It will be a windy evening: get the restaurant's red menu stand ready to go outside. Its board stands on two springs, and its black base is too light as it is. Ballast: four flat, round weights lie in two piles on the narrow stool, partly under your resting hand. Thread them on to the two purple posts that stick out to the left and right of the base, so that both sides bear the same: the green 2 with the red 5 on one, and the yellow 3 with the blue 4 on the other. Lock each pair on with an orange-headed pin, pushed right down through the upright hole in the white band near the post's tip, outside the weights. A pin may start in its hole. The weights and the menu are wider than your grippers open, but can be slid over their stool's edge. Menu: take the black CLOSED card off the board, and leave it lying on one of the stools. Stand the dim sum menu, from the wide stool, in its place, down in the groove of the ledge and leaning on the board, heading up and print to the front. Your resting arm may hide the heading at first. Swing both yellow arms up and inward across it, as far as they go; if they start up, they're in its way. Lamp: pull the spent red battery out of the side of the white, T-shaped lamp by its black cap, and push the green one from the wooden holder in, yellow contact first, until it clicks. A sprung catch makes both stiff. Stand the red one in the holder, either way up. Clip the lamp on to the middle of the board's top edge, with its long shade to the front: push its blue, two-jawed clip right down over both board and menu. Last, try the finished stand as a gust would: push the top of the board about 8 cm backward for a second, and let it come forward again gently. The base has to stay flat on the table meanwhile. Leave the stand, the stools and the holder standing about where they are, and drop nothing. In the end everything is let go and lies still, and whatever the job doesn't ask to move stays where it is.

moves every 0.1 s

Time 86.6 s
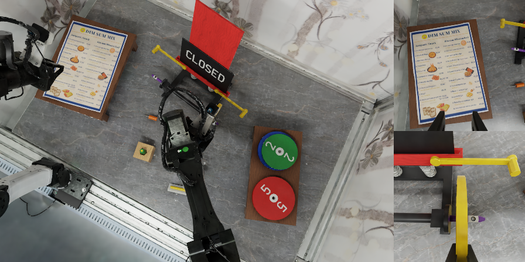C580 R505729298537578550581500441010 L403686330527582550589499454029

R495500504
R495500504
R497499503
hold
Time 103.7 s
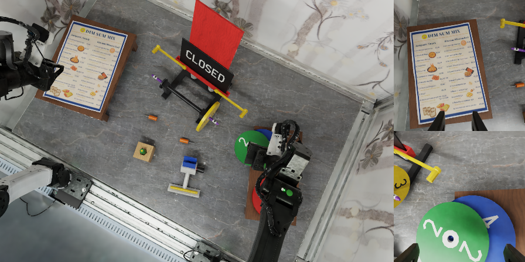C580 R549718278497582557598513487088 L403686330527582550589499454029

R500501502
R499501502
R500502501
R500502501
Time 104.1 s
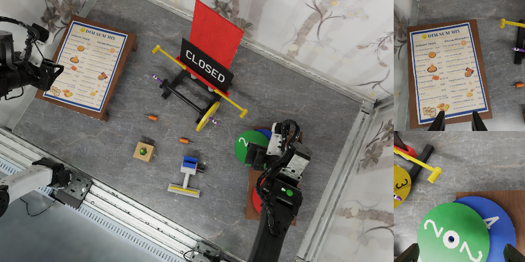C580 R549718278496582557598513488088 L403686330527582550589499454029

R500502501
hold
hold
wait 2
R501500490500497501500
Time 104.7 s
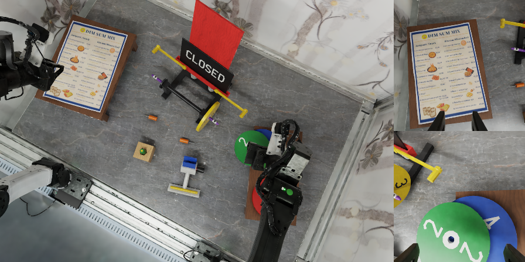C580 R549719278495582557598513488088 L403686330527582550589499454029

R501501480500494502500
R505502467499494502500
R505503456499495503500
R502501457499495503500
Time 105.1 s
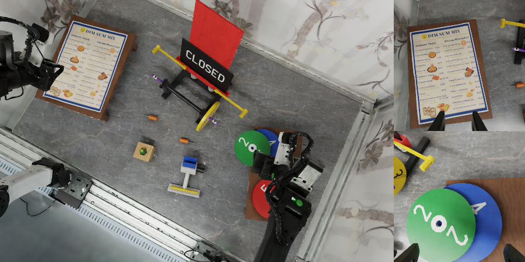C580 R554719270493582557598515490088 L403686330527582550589499454029

R502500457499495503500
R502502456499494503500
R501504456498494503500
R504503456499496503500
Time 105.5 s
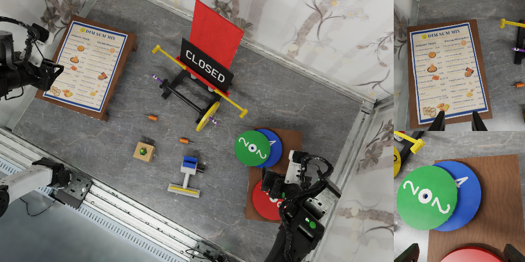C580 R560718259493582557598515490088 L403686330527582550589499454029

R505502458500497503500
R506501460500498503500
R504505463500498503500
R501508468499498504500
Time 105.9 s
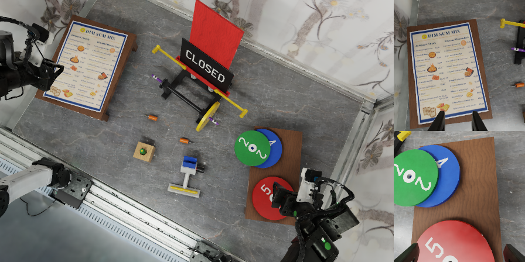C580 R567718248494581558598515488088 L403686330527582550589499454029

R498510473499498504500
R496510477499498504500
R493510483499498505500
R490513488499498505500
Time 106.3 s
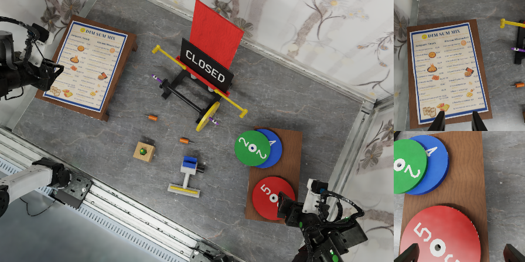C580 R571719240496581558598514487088 L403686330527582550589499454029

R487516492499498506500
R486518493499498506500
R489516495499499506500
R492515496499499505500
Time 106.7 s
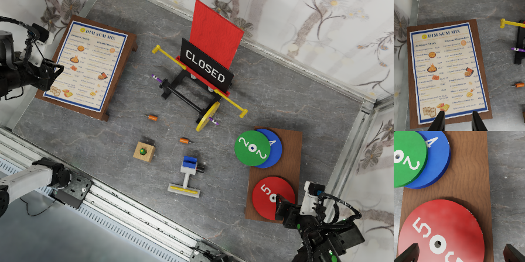C580 R570723239493581558598516488088 L403686330527582550589499454029

R492515496500499504500
R491514496500499504500
R491511496500499504500
R492507498500499504500
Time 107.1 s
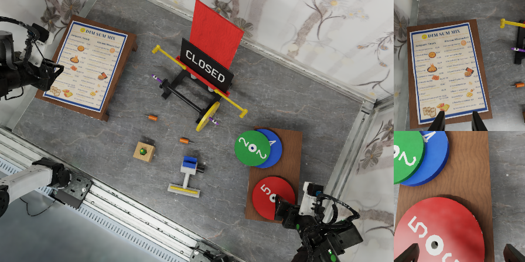C580 R570725238493581558598517489088 L403686330527582550589499454029

R492506498500500504500
R491506498500500504500
R491506497499500504500
R492505497499500504500
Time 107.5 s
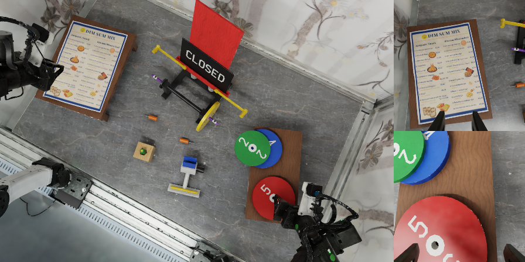C580 R569726238492581558598518489088 L403686330527582550589499454029

R494502498
R495501499
R496501498
R497500499
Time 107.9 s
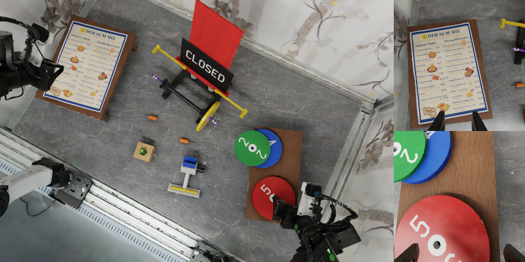C580 R568726238491581558598519489088 L403686330527582550589499454029

hold
hold
hold
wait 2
R502504501501500499500
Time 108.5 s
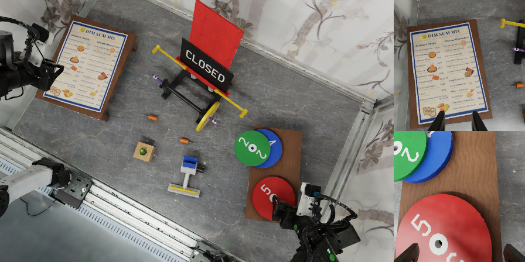C580 R568727238490581557597520489088 L403686330527582550589499454029

R503508502501499498500
R501512502
R501513502500499499500
R502509503
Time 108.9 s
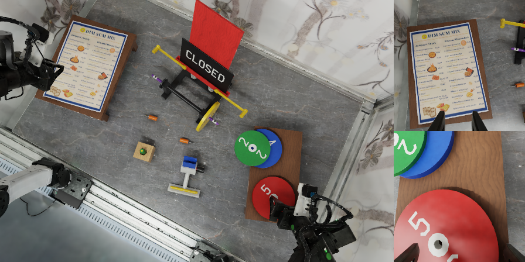C580 R566730237489582557597521489088 L403686330527582550589499454029

R504505503
R506503503
R506502503501501499500
R497502504
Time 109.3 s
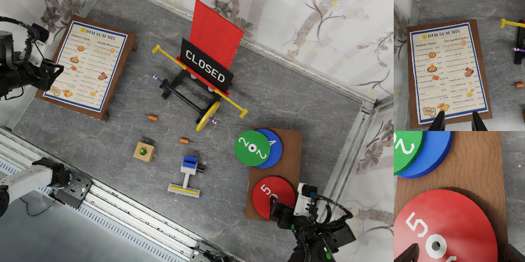C580 R567731237489581557597521489088 L403686330527582550589499454029

R488502505
R480501505
R477497507
R474498506
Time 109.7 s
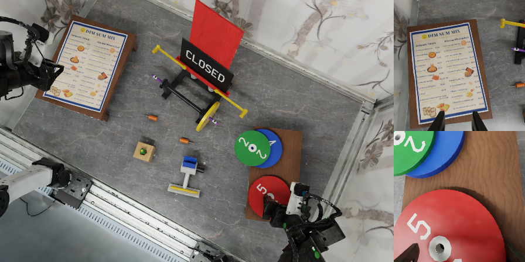C580 R561731239490581558598519489088 L403686330527582550589499454029

R473499505
R473500504
R472501504498500501500
R480501502
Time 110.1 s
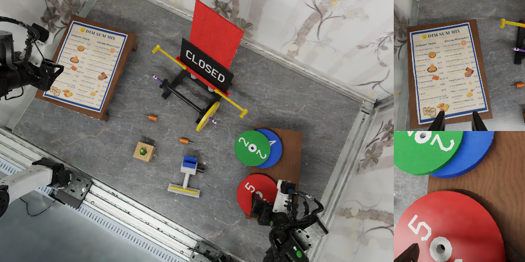C580 R552731240490580559598519491088 L403686330527582550589499454029

R488502499497500502500
R500495496497502502500
R506487496497502502500
R507475497498502501500
